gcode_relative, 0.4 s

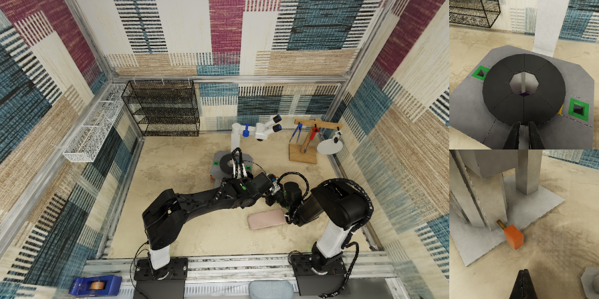R 327 -133 44, 71 56 -42, 62 -79 0, 0. L 324 4 185, 86 17 -48, 19 -98 0, 10. Camera -112 56 884, 63 -1 -77, -3 -100 -1

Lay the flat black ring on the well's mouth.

T2 G91 G1 X-1.7 Y-1.4 Z0.5 A-0.3 B0.5 C0.0 S0.0
